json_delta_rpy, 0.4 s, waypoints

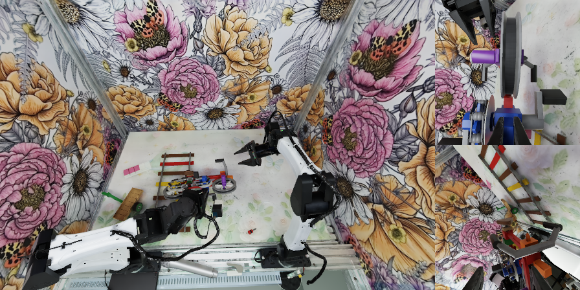R 359 -131 234, 3 88 -48, -63 -36 -69, 46. L 199 15 240, 75 -52 -41, -52 -9 -85, 10. Camera -98 -26 885, 63 -1 -77, -3 -100 0

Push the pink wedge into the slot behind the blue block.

{"right": {"position": {"x": -0.1, "y": 0.0, "z": -1.1}, "rotation": {"roll": 0.0, "pitch": 0.1, "yaw": -0.1}}, "left": {"position": {"x": -51.5, "y": 19.4, "z": -10.0}, "rotation": {"roll": 23.3, "pitch": -1.9, "yaw": -13.3}, "grip": 0.00}}
